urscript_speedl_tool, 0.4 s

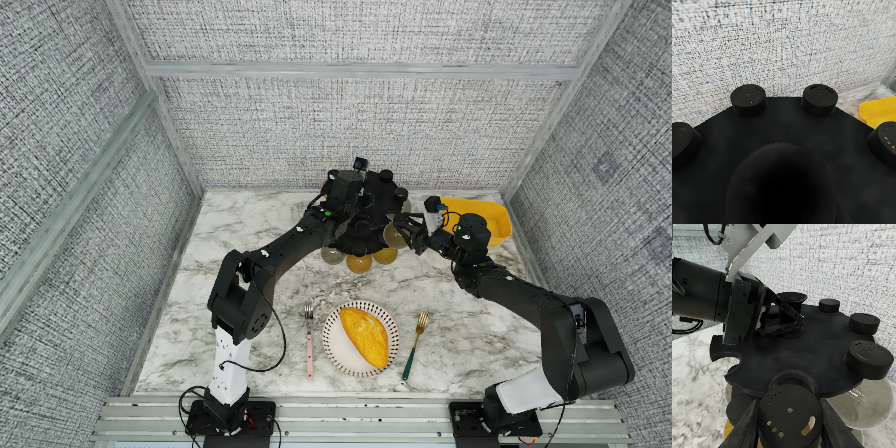R 178 648 540, -71 14 69, 70 3 71, 41. L 74 644 645, 36 40 84, 92 -1 -39, 37. Camera 888, 0 77 63, 100 0 0

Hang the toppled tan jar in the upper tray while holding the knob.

speedl(in_tool([-0.003, -0.001, 0.028, 0.00, 0.00, 0.00]), a=5) # right
rq_move(160) # right
speedl(in_tool([0.000, 0.000, 0.000, 0.00, 0.00, 0.00]), a=5) # left
rq_move(168) # left
